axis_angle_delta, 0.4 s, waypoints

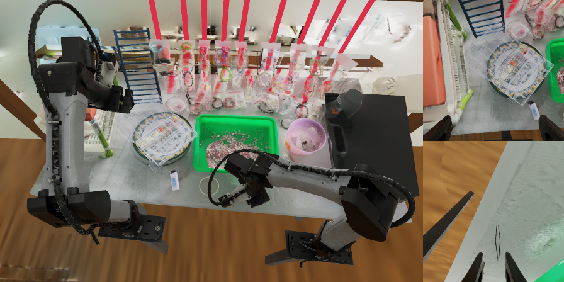R 132 -76 36, -1 -3 -100, 89 46 -2, 25. L 283 356 302, 46 0 -89, -2 -100 -2, 93. Camera -125 49 871, 48 3 -87, 10 -99 2

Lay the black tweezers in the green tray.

right position: 0.6 -0.7 -3.2; rotation: 0.28 -0.30 0.91 2.6; gripper: 2.6
left position: 0.0 0.0 0.0
